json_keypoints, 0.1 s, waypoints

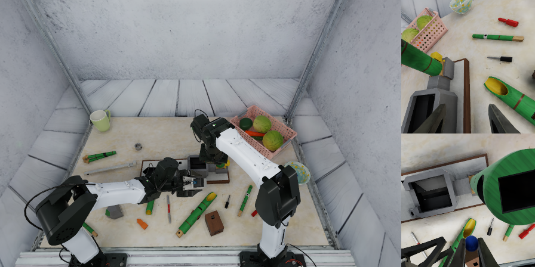R 325 -120 181, 22 -7 -97, -18 -98 3, 15. L 268 -59 109, 29 -80 -53, -89 -2 -45, 53. Camera -127 -64 881, 65 0 -76, -1 -100 0
{"right": {"points": [298.7, -112.2, 298.3, 327.9, -103.2, 181.0, 321.6, -137.3, 181.9]}, "left": {"points": [234.0, 36.2, 172.5, 235.7, -60.1, 92.4, 300.6, -58.6, 124.8]}}

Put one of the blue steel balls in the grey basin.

{"right": {"points": [324.6, -75.8, 287.4, 357.2, -70.8, 171.6, 353.0, -90.3, 171.3]}, "left": {"points": [233.4, 35.5, 173.0, 235.6, -60.9, 93.0, 300.2, -59.2, 125.3]}}
